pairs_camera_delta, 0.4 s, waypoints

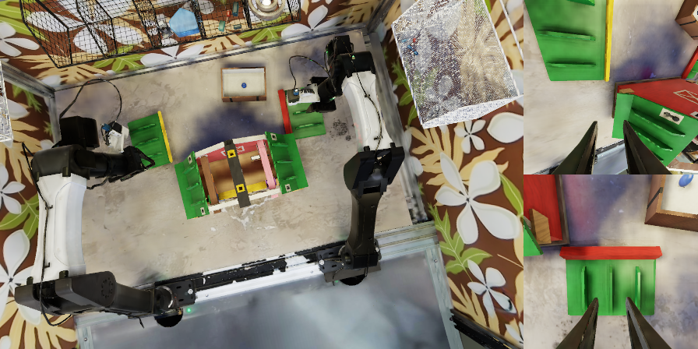R 148 -221 823, -37 14 92, -17 -98 8, 34. L -326 -27 726, 34 -3 94, 88 -34 -33, 34. Camera 867, 0 -8 -100

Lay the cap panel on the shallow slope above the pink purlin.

R: position x=-1 y=+0 z=-5 rotation rx=+0.4 ry=-0.8 rz=-0.6 grip=+1 | L: position x=-21 y=-15 z=+11 rotation rx=+6.8 ry=-4.4 rz=+21.9 grip=+1
